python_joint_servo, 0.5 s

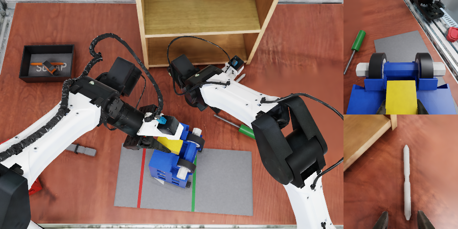R joints 35 133 96 -46 40 81, 433 -127 22, 44 -47 -76, -73 -68 -1, 35. L joints -28 99 70 -50 51 77, 237 27 146, -27 -74 -62, -94 34 0, 30. Camera 22 22 855, 37 0 -93, 0 -100 0
right.servo_j([0.619, 2.316, 1.671, -0.808, 0.702, 1.408])
right.gripper.move(0.035)
left.servo_j([-0.490, 1.734, 1.228, -0.876, 0.892, 1.341])
left.gripper.move(0.030)

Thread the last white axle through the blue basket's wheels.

right.servo_j([0.600, 2.316, 1.647, -0.781, 0.692, 1.375])
right.gripper.move(0.034)
left.gripper.move(0.000)
